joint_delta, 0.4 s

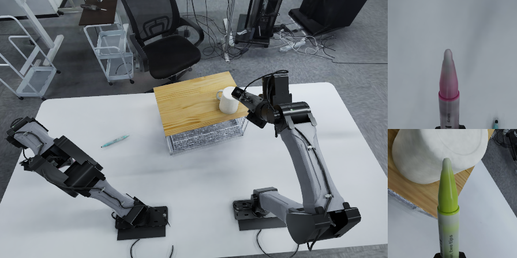R joints 5 64 75 -60 4 -51, 294 -214 275, 65 -1 -76, 61 -59 53, 12. L joints 52 105 88 -72 1 -59, 209 504 111, 1 0 -100, 93 37 1, 12. Camera -127 26 854, 52 -2 -85, -7 -100 -1

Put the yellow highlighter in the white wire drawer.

R686199021962597179488 L500500500500500500488
